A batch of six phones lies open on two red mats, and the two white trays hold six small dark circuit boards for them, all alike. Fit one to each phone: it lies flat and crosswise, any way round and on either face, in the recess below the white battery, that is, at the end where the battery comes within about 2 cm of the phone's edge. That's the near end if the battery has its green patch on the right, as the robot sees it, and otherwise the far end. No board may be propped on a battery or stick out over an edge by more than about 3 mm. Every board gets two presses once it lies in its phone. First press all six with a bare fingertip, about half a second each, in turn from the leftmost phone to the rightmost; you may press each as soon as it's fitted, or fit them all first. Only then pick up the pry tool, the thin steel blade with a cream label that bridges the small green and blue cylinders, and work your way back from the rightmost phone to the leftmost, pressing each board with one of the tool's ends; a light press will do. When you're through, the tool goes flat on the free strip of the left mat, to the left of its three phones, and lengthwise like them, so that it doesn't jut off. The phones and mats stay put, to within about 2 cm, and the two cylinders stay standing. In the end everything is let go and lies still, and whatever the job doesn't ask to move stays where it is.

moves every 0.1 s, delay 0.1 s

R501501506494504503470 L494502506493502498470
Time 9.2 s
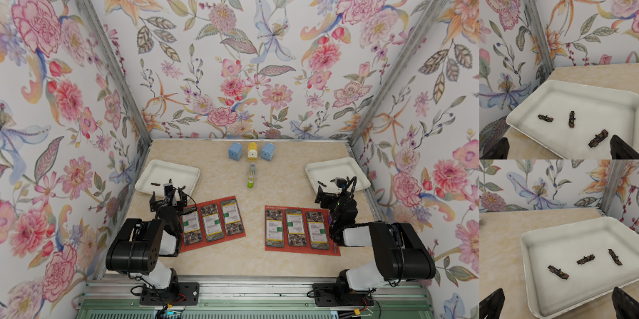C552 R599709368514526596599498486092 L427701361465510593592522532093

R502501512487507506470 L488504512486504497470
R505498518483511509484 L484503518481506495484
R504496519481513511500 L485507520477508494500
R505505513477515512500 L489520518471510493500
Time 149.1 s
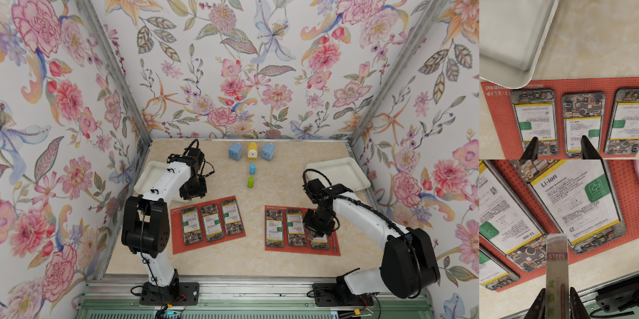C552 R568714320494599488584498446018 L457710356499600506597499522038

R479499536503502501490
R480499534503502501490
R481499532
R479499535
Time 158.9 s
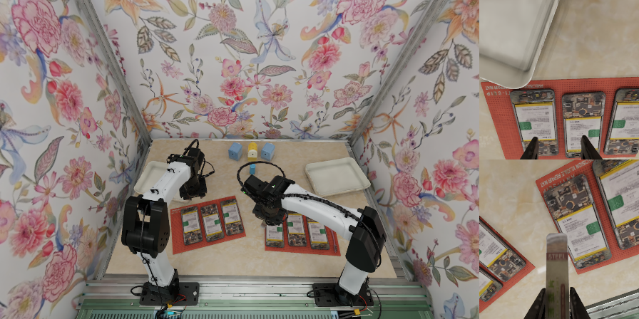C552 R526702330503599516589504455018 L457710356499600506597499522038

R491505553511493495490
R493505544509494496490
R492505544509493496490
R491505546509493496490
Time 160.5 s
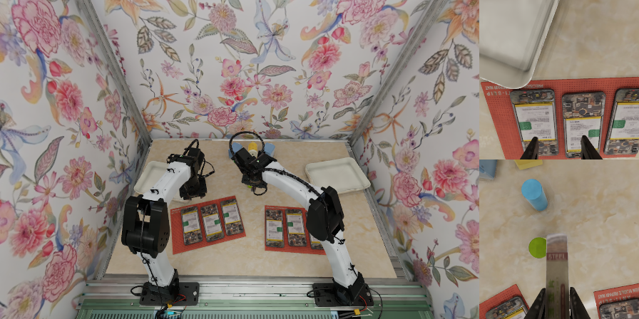C552 R518707375509589545597503475018 L457710356499600506598499522038

R493506550511494496490
R495511549510495496490
R496513546509495495490
R495514541509496496490
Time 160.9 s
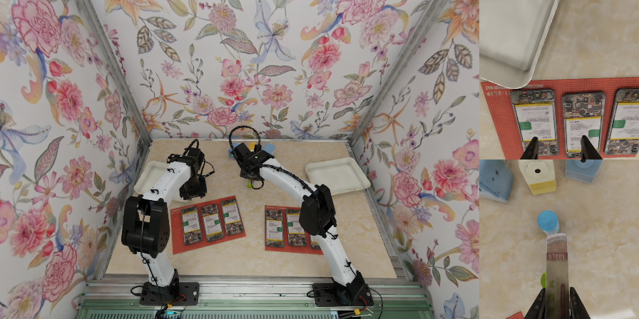C552 R516708386509585552598502480018 L457710356499600506598499522038

R497517531507497497490
R498518523506498498490
R499518518505498498490
R500520516504499498490
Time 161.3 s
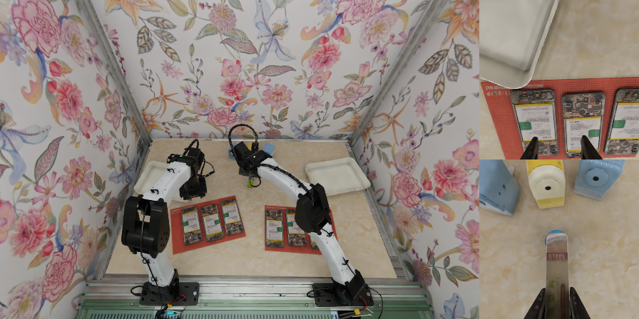C552 R515711392509582556599501483018 L457710356499600506598499522038

R501520514503499498490
R501518513503500499490
R502521512
R503521511
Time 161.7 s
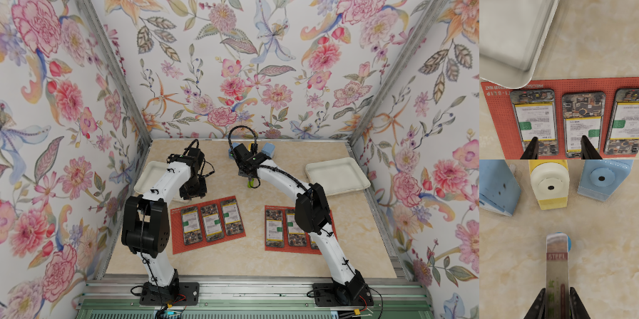C552 R514714393509581558599501484018 L457710356499600506598499522038

R502519512
R502515512
R502512512
R503513511
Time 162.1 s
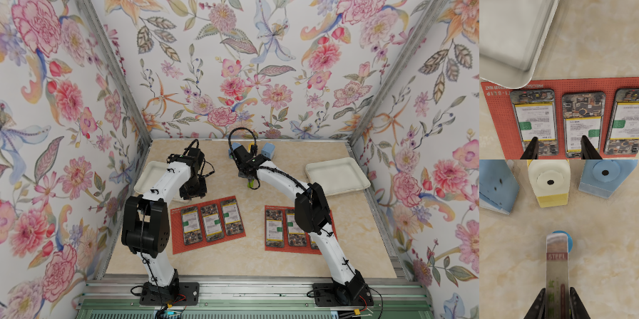C552 R514716393508581558599501484018 L457710356499600506598499522038

R503513510
R504513510
R504513510
R504513508
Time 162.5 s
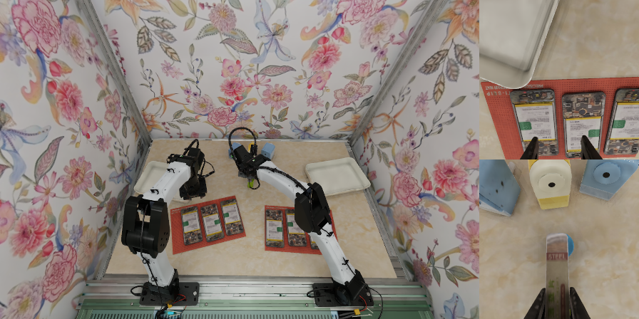C552 R514716394508580559599501484018 L457710356499600506598499522038

R502510505
R500505502
hold
R498497500
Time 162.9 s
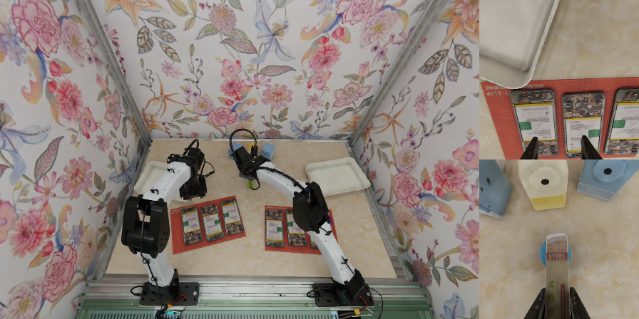C552 R515720396510580559599500483018 L457710356499600506598499522038

R499498499
R499498499
R499498499
R499498499
R500498499
R500498500
R500498500
R500498500
hold
R500498500
R500498500
hold
R500498499
R500498500
R500498499500500500521
R500498500500500500521
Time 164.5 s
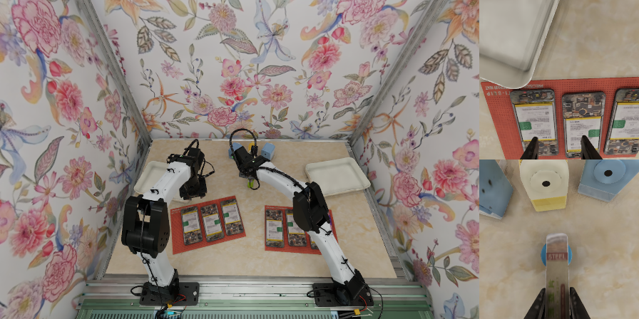C552 R515720396510580559599500484020 L457710356499600506598499522038

R500498500500500500515
hold
R499498500
R499498500
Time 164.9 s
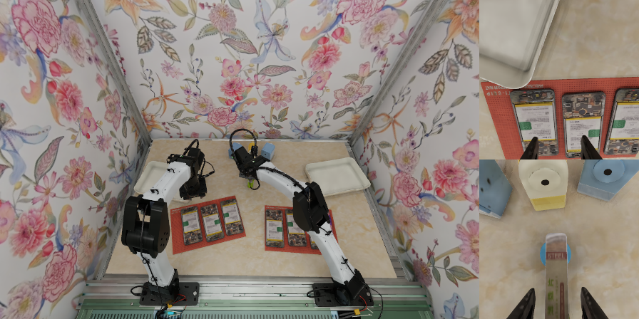C552 R515720396510580559599499484037 L457710356499600506598499522038

R499498501
R499498501
R499498501
hold
hold
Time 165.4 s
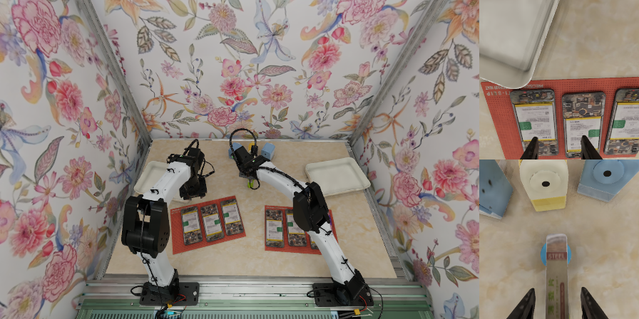C552 R515719396510580559599500484037 L457710356499600506598499522038

hold
R501486496
R501473492
R513466489
R525461486
R531462485
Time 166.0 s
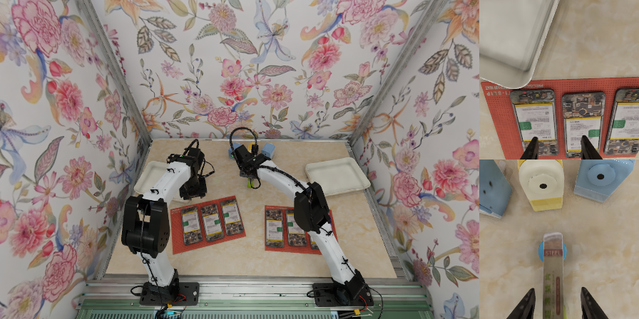C552 R517716394511581558599498484037 L457710356499600506598499522038

R537473489 L507499504502501500500
R540487495 L514499508504502500500
R542499496 L519499512506503500500
R540502497501498502500 L529498518509505500500
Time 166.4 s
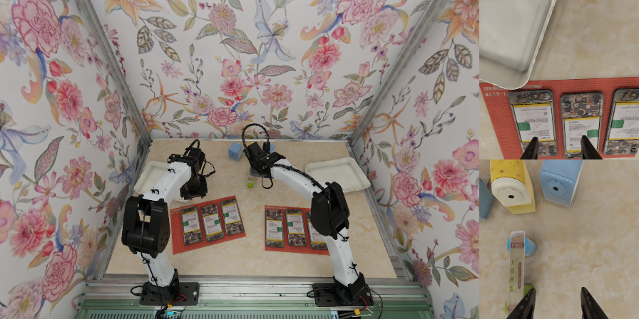C552 R532709389514581557598496481037 L459710357500600508598499520038

R537498498502497504500 L534497523511505501500
R535494498503496505500 L537497528513505501500
R535493499504496505500 L539497530514505501500
R535494499504496505500 L539497531515504501500
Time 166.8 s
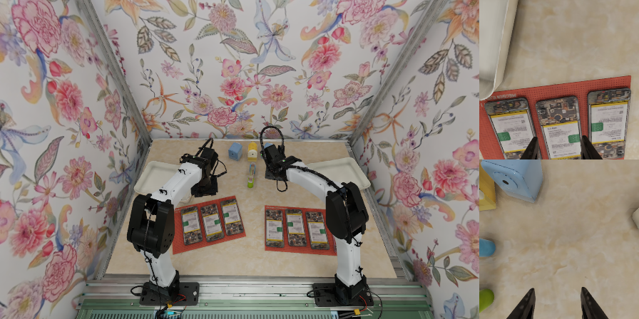C552 R545710387515582556598496480037 L469710361500599515599498512038

R534496498503496504500 L539496532515504501500
R533497497503495504500 L540496533516504500500
R533497497503495504500 L540495534516504500500
R533498496503495503500 L540495534516505500500
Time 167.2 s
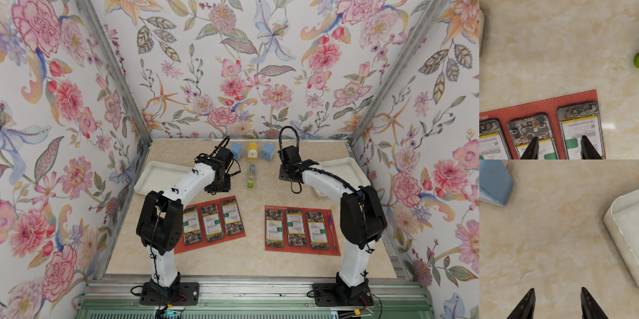C552 R560710386514581556598497480037 L482709367502596527600497505038

R527497498503495503500 L541494534516505500500
R521497499503495503500 L542494534517505500500
R517498499503495503500 L542493533517505500500
R508498499503495503500 L541493532517505500500
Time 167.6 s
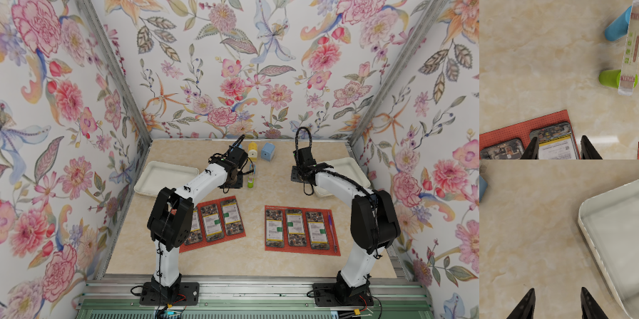C552 R571711385514581557598497480037 L495709374504592538600497497038

R502497499502496503500 L538493531516505500500
R496496500503496504500 L533493529514504500500
R495497500502496504500 L528493526513504500500
R495497500502497503500 L520493521510503500500
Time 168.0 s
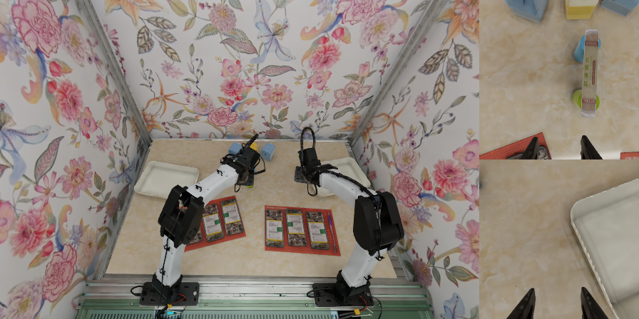C552 R574711385513581557598497481037 L506709381507587548600498491038

R496497499502497503500 L517494517509502500500
R497497499502498502500 L516494516508502500500
R498498500 L516495515508502500500
L515496514507502500500
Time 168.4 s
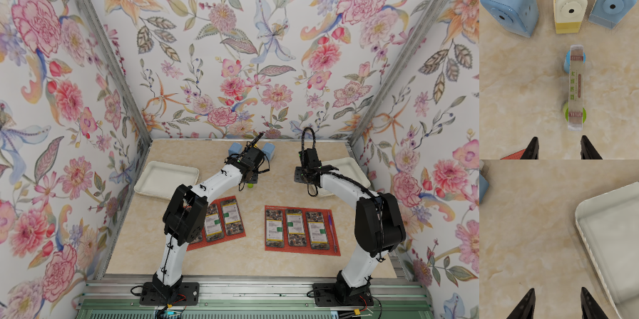C552 R572710384510581558599500484037 L510708384508585553599498488038

L514496513507502500500
L514496513507502500500
R501502499 L514496513507502500500
R501502499 L513496512506501500500
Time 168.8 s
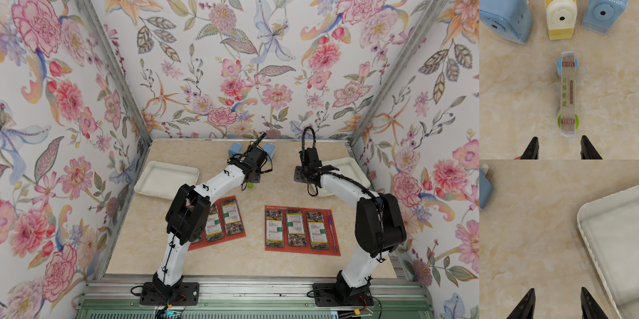C552 R572710385509580559599501484037 L513708385508583555599499486038

L510496511506501499500
L508496509505500499500
L506496508504500499500
L505497507504500500500
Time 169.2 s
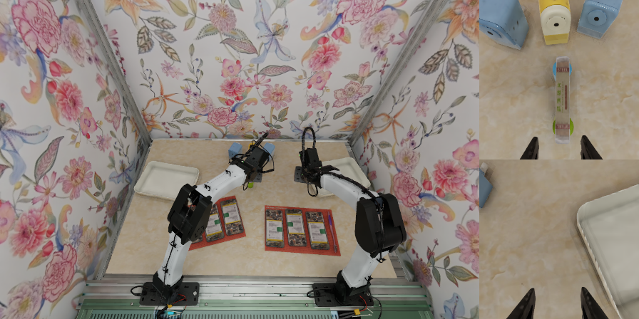C552 R572710384509580559599501484037 L515708386509582556599499485038

L505497507504500500500
L505497506503500500500
L504498505
L502499503
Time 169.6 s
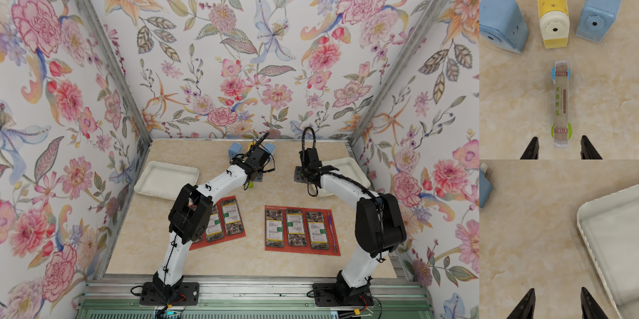C552 R572710384509580559599501484037 L516707387509581558599500485038

hold
hold
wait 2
L501507506
L502514512500501500500
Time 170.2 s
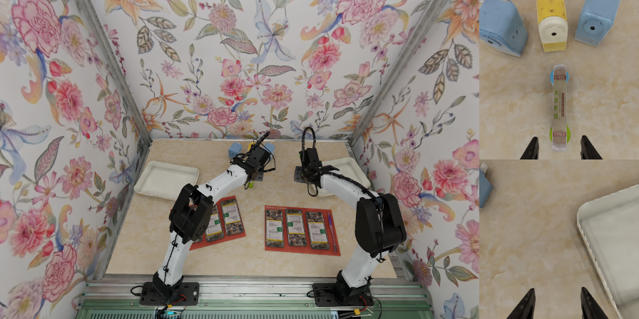C552 R572710384509580559599501484037 L516707388509580559599500485038

L503520517
L502521517500502500500
L502516516
L501510516
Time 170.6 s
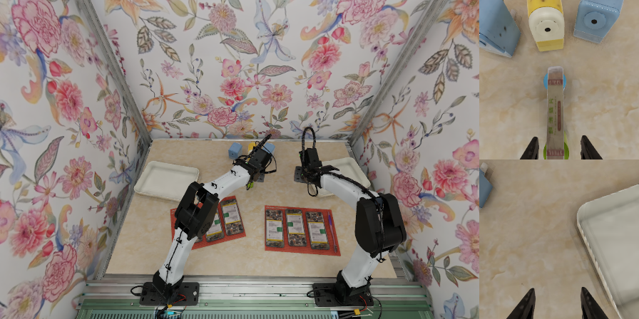C552 R572710384509580559599501484037 L518714391508581558599502484038

L502506514501502497500
L502505511500502497500
L502506508500502497500
L502504506
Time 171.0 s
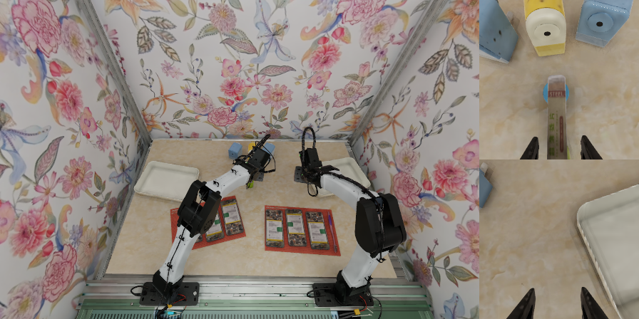C552 R572710384509580559599501484037 L518717395509580559599502483038

L502505506
L501506506
L501508507
L500506506
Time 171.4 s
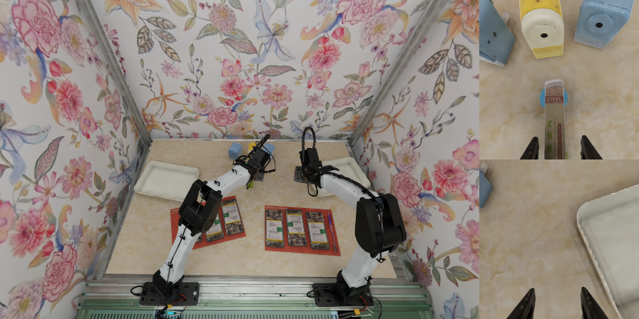C552 R572710384509580559599500484037 L519719396510580560598501482038

L500503505
L500500503
L500499503
L500499502
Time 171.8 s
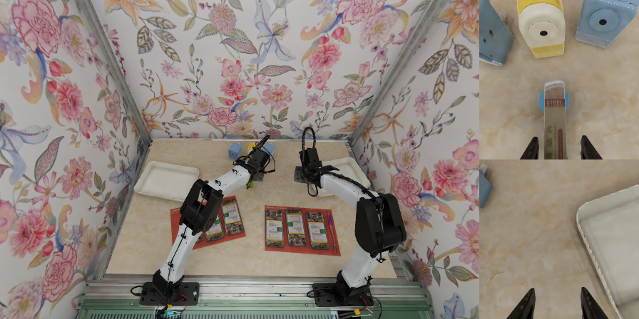C552 R572710384509580559599500484037 L519720397510580559598501482038

L500499502
hold
hold
hold
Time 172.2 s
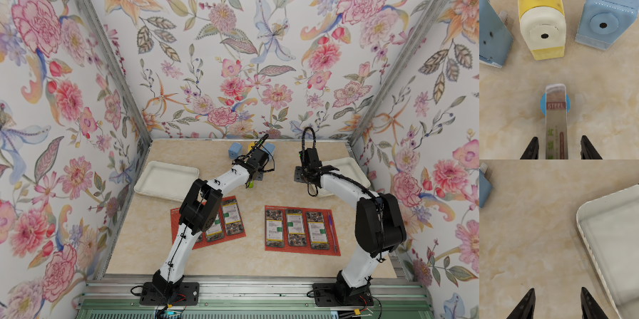C552 R572710384509580559599500484037 L519720398511580559598500482038

hold
hold
L500500500500499500472
L500500500500499500472
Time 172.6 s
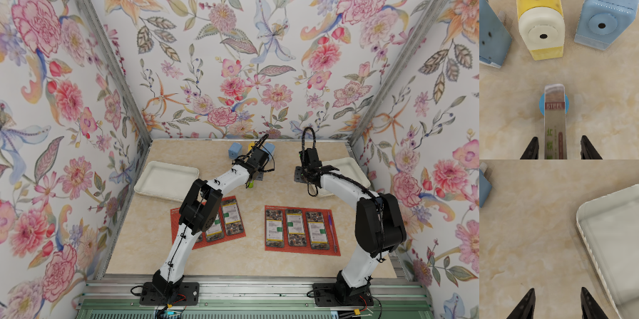C552 R572710384509580559599500484037 L519720398512580559598499482032

L500500500500499500485
L499501499500500501493
L499501499500500501493
L499501499500500501493
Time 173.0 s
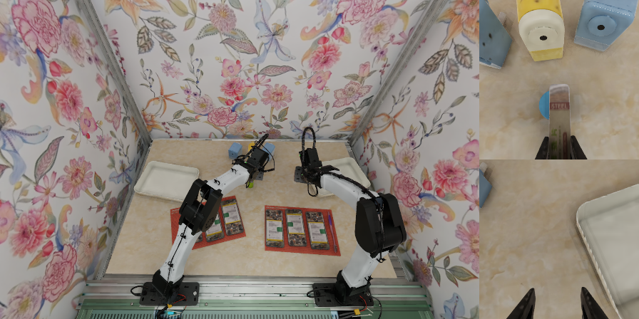C552 R572710384509580559599500484037 L519719398512580559598499482018

L499497499
L499493499
L499485499
L499479499
L499476499
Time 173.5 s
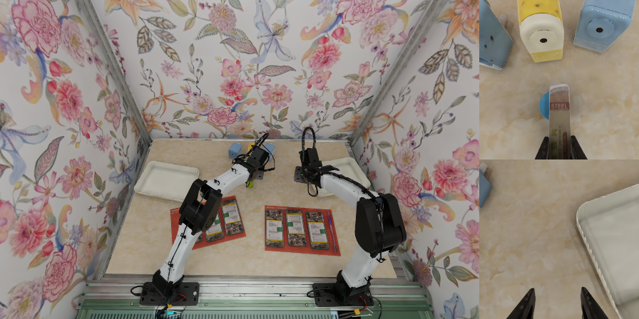C552 R572710384509580559599500484037 L519718398512580559598499482018

L498475498
L490478484494498501490
L482481471489497502490
L475482459485496502490
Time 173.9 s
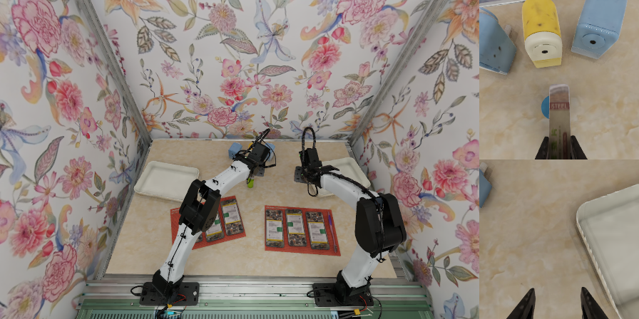C552 R572710384509580559599500484037 L519714397511581557598500482018

L473475453485495500490
L471471451485495499490
L477476462489496498490
L476482462487496499490
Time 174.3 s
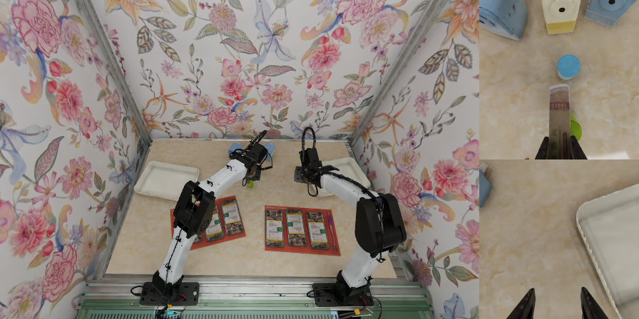C552 R572710384509580559599500484037 L512710387507589546599500486018

L474487458485495500490
L471487451482495500490
L477485460486496499490
L476482459487496499490
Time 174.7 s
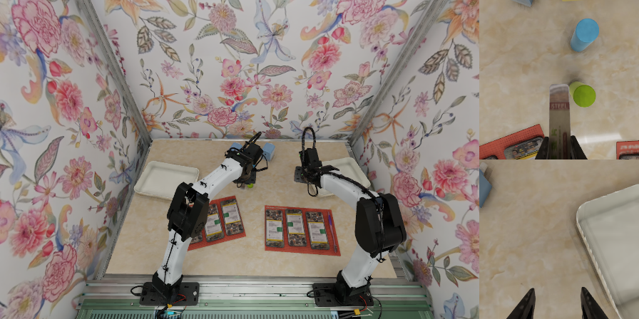C552 R572710384509580559599500484037 L506709378504594534599499490018

L474483456485495499490
L470484449483495500490
L468485447481494500490
L468486444480494500490
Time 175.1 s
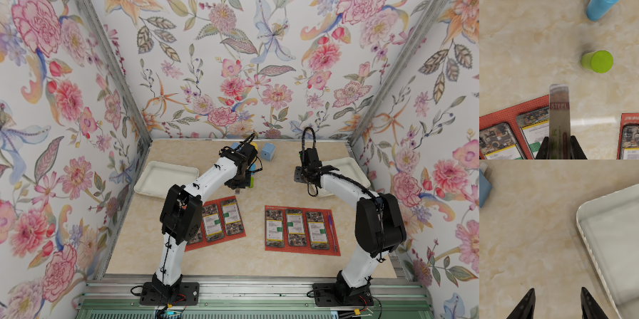C552 R572710384509580559599500484037 L500707368503597522600498494018

L469488446480494500490
L477503457480494501490
L484515468481495501490
L490522476483495501490
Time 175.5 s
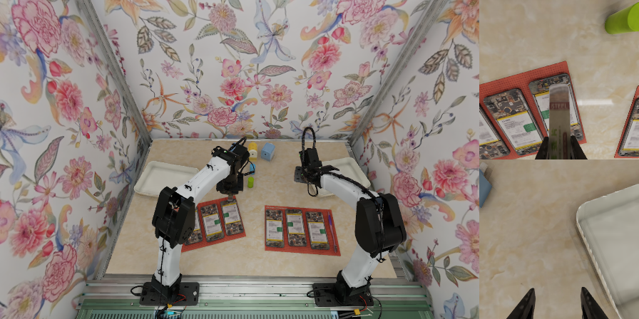C552 R572710384509580559599500484037 L493706359503600507600498499018

L492527480483496501490
L492523481485497502490
L493519483488497502490
L494514484490498501490
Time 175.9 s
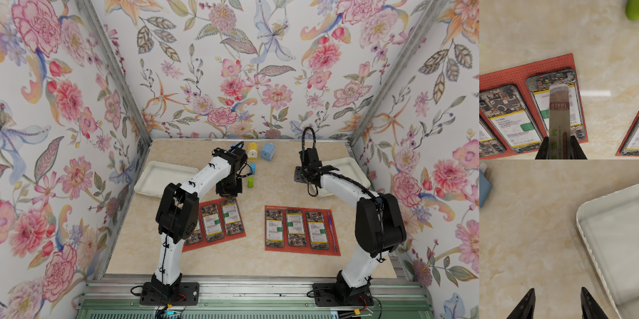C552 R572710384509580559599500484037 L492712357503600497600498502018

L494514485491498501490
L494515486491498502490
L494515487492498502490
L494514488492498501490
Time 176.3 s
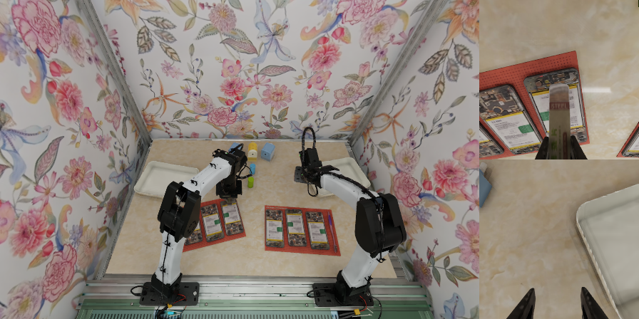C552 R572710384509580559599500484037 L492716356502600494600498503018

L494513488493498501490
L494511489493498501490
L495509488494498501490
L495507488494499501490
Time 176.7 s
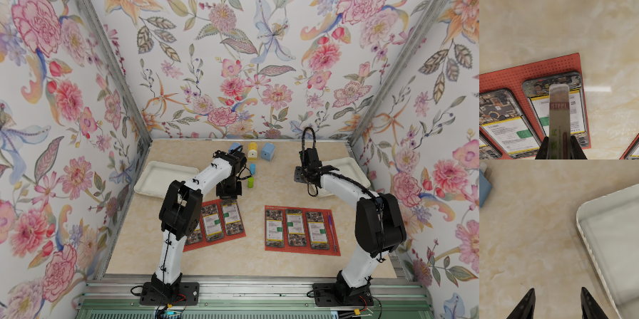C552 R572710384509580559599500484037 L492718356502600492600498504018

L495505488494499502490
L495504488494499502490
L495504488494499502490
L495502488494499501490
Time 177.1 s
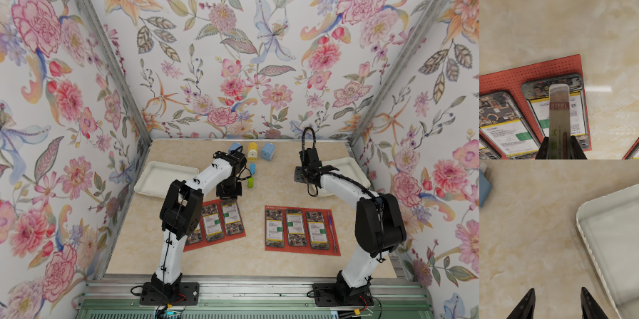C552 R572710384509580559599500484037 L492719356502600491600498504018

L495501488495499501490
L495501489496499501490
L496501492497499501490
L498498497
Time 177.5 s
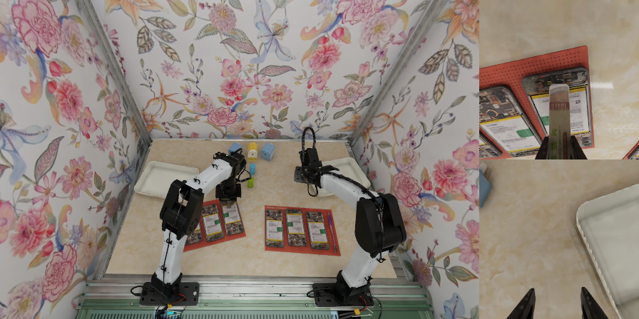C552 R572710384509580559599500484037 L491721354501599487600500504018

L499497500
L500497501
L500497501
L501497501
L501497501
L501497501
L501497501
L501497501
L500497501
L500498501
L501498501
L501498501
L501498501
L501498501
L501498501
hold
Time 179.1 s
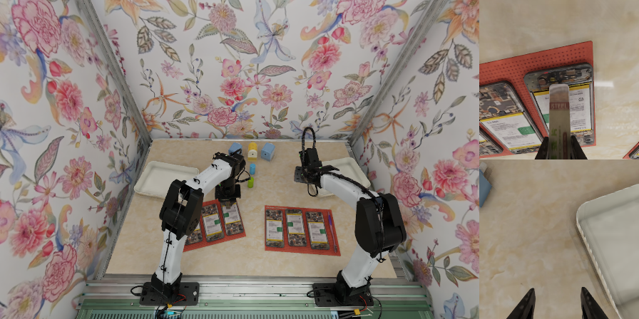C552 R572710384509580559599500484037 L490720353501599486600500505018

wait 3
L500504502
L499509504
L498513501
L496516497
